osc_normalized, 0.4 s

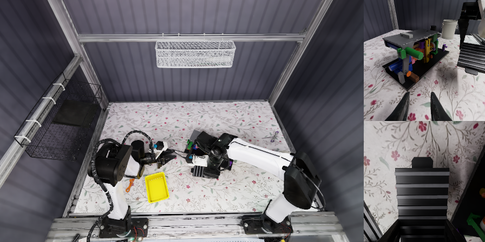R 207 -69 96, 1 10 -99, 98 -22 -1, 58. L 306 97 81, 24 -96 -15, -97 -25 0, 29. Camera -123 62 872, 63 -1 -78, -2 -100 0

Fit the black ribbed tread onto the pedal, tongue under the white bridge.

[0.381, -0.192, 0.263, 0.022, -0.008, -0.168, 0.65, 0.000, 0.000, 0.000, 0.000, 0.000, 0.000, 0.37]
